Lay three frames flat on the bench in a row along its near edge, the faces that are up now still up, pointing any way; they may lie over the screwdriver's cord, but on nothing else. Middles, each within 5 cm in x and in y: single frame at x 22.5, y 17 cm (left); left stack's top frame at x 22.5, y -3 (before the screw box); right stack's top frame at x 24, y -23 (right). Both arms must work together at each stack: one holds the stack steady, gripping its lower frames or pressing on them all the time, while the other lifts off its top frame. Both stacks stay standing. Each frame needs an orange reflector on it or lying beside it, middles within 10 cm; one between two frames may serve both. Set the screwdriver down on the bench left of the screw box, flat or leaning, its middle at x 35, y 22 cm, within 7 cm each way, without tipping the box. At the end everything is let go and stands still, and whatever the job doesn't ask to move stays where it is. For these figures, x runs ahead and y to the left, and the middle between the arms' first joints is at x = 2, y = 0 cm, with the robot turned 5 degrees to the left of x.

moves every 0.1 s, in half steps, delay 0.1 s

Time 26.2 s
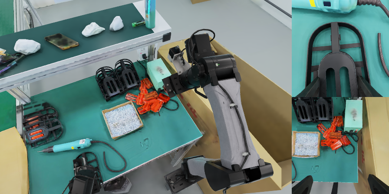C558 R527628344479587545589498545092 L438699277480581556595501533060

L500508504503498499519
L501506503503498499517
L504508502
L504508502
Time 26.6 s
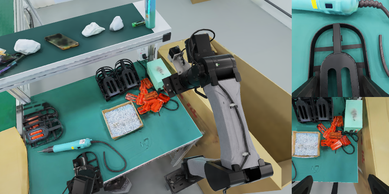C558 R527628344479587545589498545092 L438699277478580556594502534077

L504508502
L504508502
L505508503
L504508502
L504506502
L504506502
L504506502
L504506502
L504506502
L504506502
R489504506504502500482 L505476503503504495500
R477508511511502501482 L505446503503506493500
R450522521514502504490 L506398510501508489500
R435528531517504506500 L506356520496510489500
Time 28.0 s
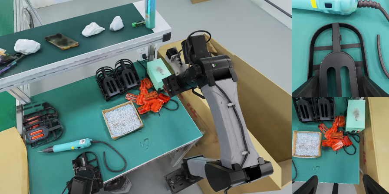C558 R523631344478587544588498548075 L438695277481580557594498534077

R412544547519506507500 L504370586505522480460
R398560562519508507500 L501418638509532471460
R392562566522510510500 L500476673512540466460
R391558572524510511500 L512478705525548461461
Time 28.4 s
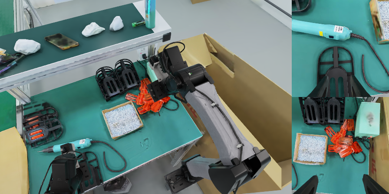C558 R507643347475585546586497551075 L434685290492586551593488534029

R391552572525512512500 L517460727540548461471
R387546571529512514500 L510448737548544463494
R385546570528510515500 L502448735548540463500
R386548568528510515500 L500456725542538462500
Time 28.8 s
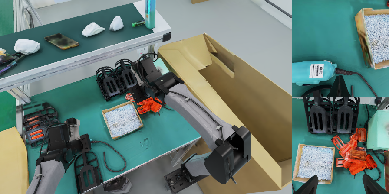C558 R489654353472581552585496552075 L436688320520581555592465518000

R387546571529510518500 L502470702532536460500
R386546568529508518500 L505480681521534459500
R385532574529508518500 L507484649518530462500
R386518583528508520500 L507486625516528466500
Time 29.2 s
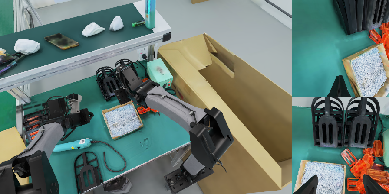C558 R472666360468575558585495552075 L435688350541570559585448503000

R400510586525506516500 L522494585508524468500
R412496589526504515500 L532500564504520473500
R429486579524504514500 L534508549506516478500
R443490568521504512500 L533512547509514485500
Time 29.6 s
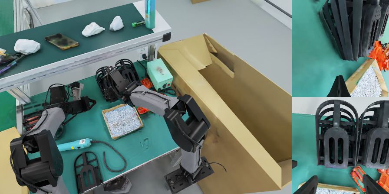C558 R460673370466570563586496551075 L436688362552562558579439495000

R466490557516504508500 L534516540510512487500
R482488551514506507500 L535512539512512488500
R491482542514506504500 L527498532513510491500
R493478534512504503500 L518488528512508493500
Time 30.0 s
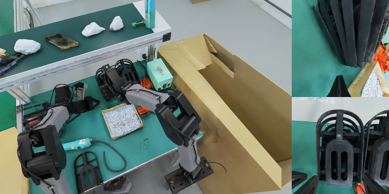C558 R456675374465568564586496551075 L440694364557561556576436493000

R494488517505502503500 L499486522506500501500
R497498501497500501500 L486490516501496507500
L486492516501496507500
L489490515502498505500
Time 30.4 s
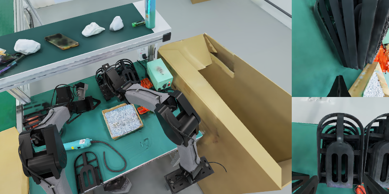C558 R456674374465568565586496551075 L439694365555561557577437494000

L493486514
R496498503 L496484514
R496498503 L496484514
R496496505 L496486514
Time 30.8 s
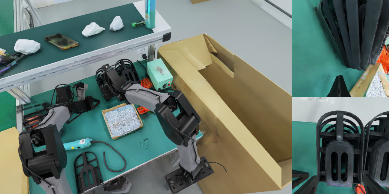C558 R456675374465568564586496551075 L439694365554562557578437494000

R496496505 L496484514
R496494505 L496484514
R496496505 L497486512
R496494505 L497486512
R496494505 L497486512
R496494505 L497486512
R496494505 L497486512
R495494506 L497486512
R496496505 L498488510
R498500504 L500496504
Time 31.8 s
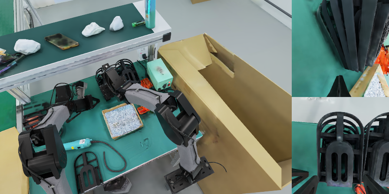C558 R456674375465568564586496551075 L438692367554561558578438493000

R499504502 L502504501
R499504502 L501506498
R499504502 L500506500
R499504502 L500506500
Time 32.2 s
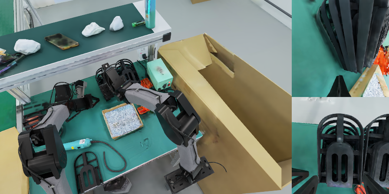C558 R455674375465568564586496551075 L438692367554561558578438493000

R499504502 L502506501
R499504502 L502504501
R499504502 L502504501
R500504500 L500506500
L500504500
L500504500
L502506501
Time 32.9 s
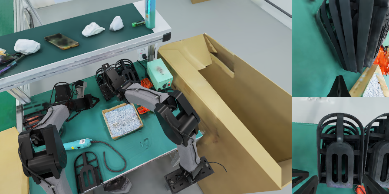C558 R455674375465568564586496551075 L438692367554561558578438493000

R494504526506504501500 L511514519503500499500
R489510552513508501500 L521524536504502500500
R483520559513506501500 L524530542
R483524554512506503500 L527532541
R484514539509502504500 L520522527
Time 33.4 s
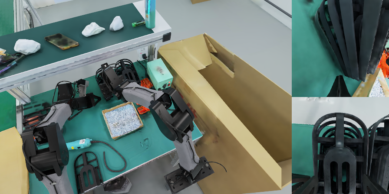C558 R453680380466568565587496550075 L441695370555561557578438492000

R477504529508498506500 L508510521506498501500
R481492522508496506500 L499500511504498500500
R486494516506496505500 L496498503502498501500
R497504501502498501500
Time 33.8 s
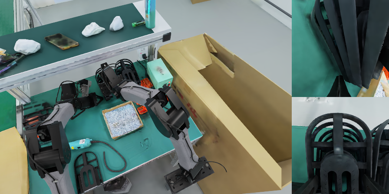C558 R451681382466567566587496549075 L442696371554561557578438493000

R502512490498498499500
R502512490
R502512490
R502512490
R502512490
R502512490
R502512490
R502512490
R502510490
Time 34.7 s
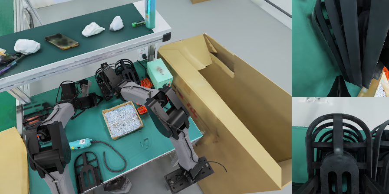C558 R451681382465566566587497549075 L442696371554562557578438493000

R504510491
R504510491
R506510492
R506510492
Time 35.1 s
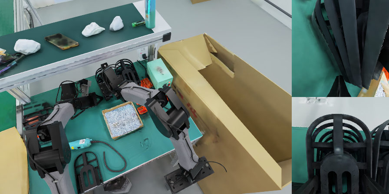C558 R451681382465566566587497549075 L442696372554561558578438493000

R506510492495498496500
R504510491495498496500
R504510491495498496500
R504510491495498496500
R512528488491498491500 L510502511503500499500
R522546486489498486500 L521504525506500501500
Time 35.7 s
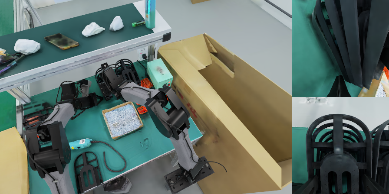C558 R451681382465566567587497549075 L442696372554561558578438493000

R520544485489498486500 L525504527
R518544484489496486500 L530508525
R518544484489496486460 L524512520
R518544484488498488460 L516512517
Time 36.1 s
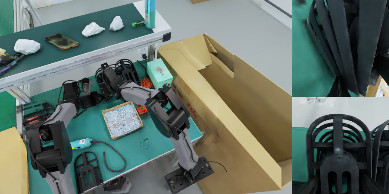C558 R451681382464566566587497550058 L443695374553560560579439493000

R514532489492498489460 L516512517
R511522494494500493460 L516512517
R511522494494500493460 L516512517
R511522494494498493490 L516514517
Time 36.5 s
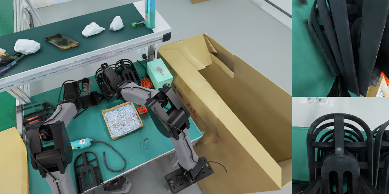C558 R451681382464566566587497550058 L443695374552561560579439493000

R504476495507500499490 L516514517
R495430496519502507490 L516514517
R497414492521502508490 L516514518
R499398493524502511490 L516514518
R508386479524506516490 L516512514
R518382462523508517490 L517510510
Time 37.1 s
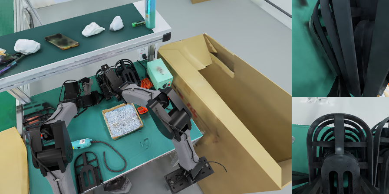C558 R453679378464566566586496551058 L443696375552561560579439493000

R546392431516508512490 L517512510
R569404411513508506490 L517512510
R574410418513510506490 L519518502495504497500
R569414433513510506490 L520526496489504495500
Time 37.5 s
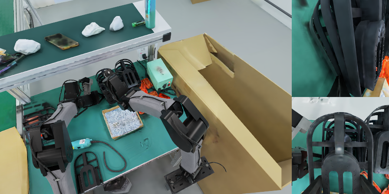C558 R462672363463566566586496552058 L443696375552561560579439493000

R549428461513510506490 L520526496489504495500
R539442479511510505490 L520526496489504495500
R523454493511510505490 L506504474494508495500
R515460501511508505490 L493486455496510494500
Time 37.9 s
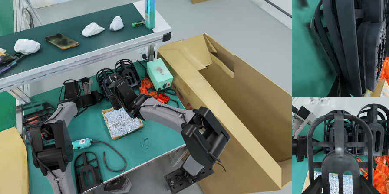C558 R468668357463565567586497551058 L443696376552561560579439494000

R504468506509504504490 L496464429496510494500
R498472510507502503490 L502436412496510494500
R496468509507502503490 L512408422501506494500
R496468509507502503490 L526394439505506494500
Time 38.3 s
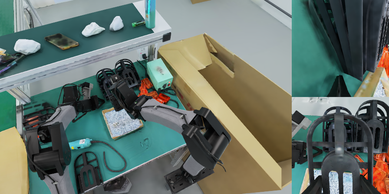C558 R468669356464566566586496551058 L444694366555562557577437495000

R495468511509502504490 L528420454503508495500
R495466511508502506490 L521452459496506494500
R495466511508502506490 L518480466492504494500
R495466511508502506490 L517492468492504494500
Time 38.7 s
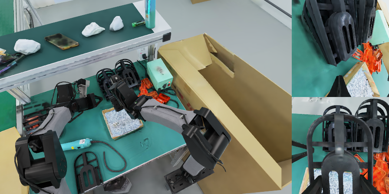C558 R468669356464566566586496551058 L445684363555560559577437492000

R495466511508502506490 L505494480494502499500
R495466511508502506490 L494492495498498504500
R495466511508502506490 L494490495
R495466511508502506490 L494490495
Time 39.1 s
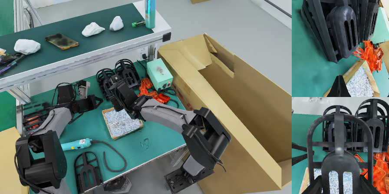C558 R468669356464566566586496551058 L445685362554560558578437493000

R495468511508502506490 L496488494
R495468511508500506490 L496488494
R497474507507500503490 L496488494
R497476507507500503490 L498488495
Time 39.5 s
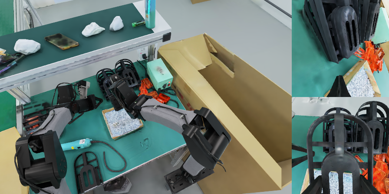C558 R468668356464565566586496551058 L445685362554561558578438493000

R496476505507500503490 L498488495
R497476507507502503490 L498488495
R497476507507502503490 L498486495
R498476508507502503490 L498486495
R498478508507502503490 L498488495
R499478506507502503490 L498486495
R499478506507502503490 L498486495
R498478508507502503490 L498486495
R498478508507502503490 L498488495
R499478506507502503490 L498486495
R499478506507502503490 L498486495
R498478508507502503490 L497486496
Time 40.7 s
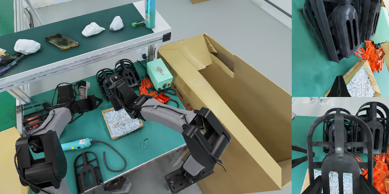C558 R468668356464565567586497551058 L445686362554561558578438494000

R499478506507502503490 L497486496
R499478506507502503490 L499486497
R499478506507502503490 L499486497
R517488479499504497490 L498494499
R536498453492508494490 L502502501
R563512404480510486490 L521490503506500501500
R587536362466514478490 L541480506511498501500
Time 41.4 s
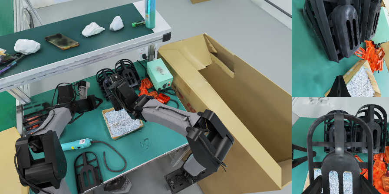C558 R469663352463565567587498550058 L445686362554561558578438494000

R610560333455516468490 L581472516518496500500
R626574323448518460490 L611462528525494499500
R632586314442518455490 L623454540529492498500
R635592307438518453490 L617450546532488497500
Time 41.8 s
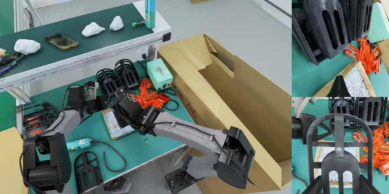C558 R480665327469579554587500549058 L461685362554559560578438490000

R628606313444518454490 L591474547528484498500
R622618321452520455490 L571498542523482498500
R590638370466518464490 L545498550521482497500
R559650422477520474490 L531500557520484496500
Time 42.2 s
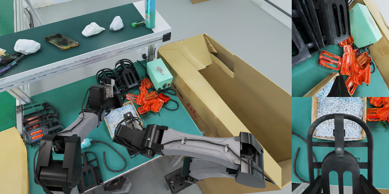C558 R491678300482591536587498549058 L477680367552551568578440485000

R542632471487518481490 L506520554513490495500
R524608496493512488490 L489534552510494494500
R513576500494506493490 L485534546510498498500
R514560498496504494490 L486528540511500501500
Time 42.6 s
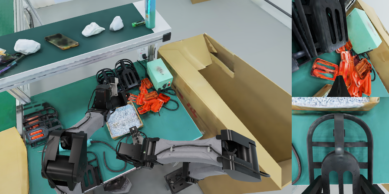C558 R493694297488593534590496544058 L479685372552549570578439485000

R520546496495504491490 L487516532511498501500
R527538495495504487490 L488506525511500501500
R521524492494504490517 L494508517506498501500
R516516490494504495517 L497516507500496500500
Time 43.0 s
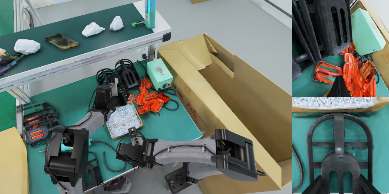C558 R492696297485593534590498544058 L478685373552548571578439485000

R518516491494504493516 L497516507
R522518491494502490500 L497516507
R525518490494502490500 L494516508
R527518490493502488500 L494516508
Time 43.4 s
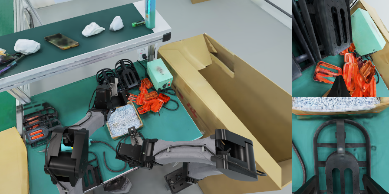C558 R491695298484593534590500543074 L478685373552548571578439485000

R527518489493502488500 L494514508
R527518489493502488500 L497514507
R527518490494502489500 L499512506
R527518490494502489500 L500506504
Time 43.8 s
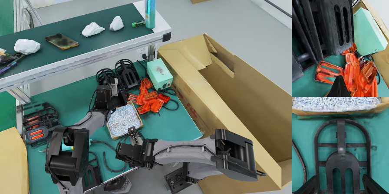C558 R490695297484593534590500543074 L478687373551549571578439487000

R528518491494502489500 L500504504
R528518491494502489500 L500504504
R528518491494502489500 L500504504
R528518491494502489500 L500504504
R529518489494502489500 L500504504
